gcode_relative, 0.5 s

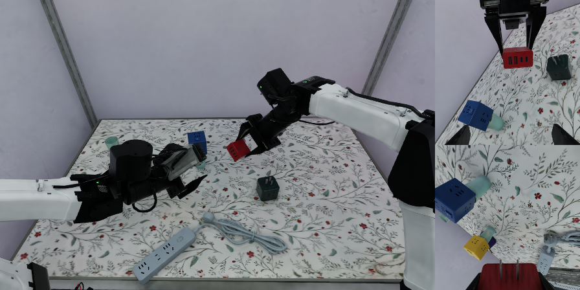R 365 -53 186, 11 60 -79, -69 -53 -50, 48. L 276 73 209, 69 -66 -29, -69 -49 -54, 74. Camera -162 1 650, 76 3 -65, 2 -100 -2

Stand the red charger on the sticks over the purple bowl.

T1 G91 G1 X0.9 Y12.3 Z-9.6 A0.5 B0.0 C0.3 S32.3
T2 G91 G1 X9.0 Y-10.4 Z-5.2 A0.0 B0.0 C0.0 S73.5
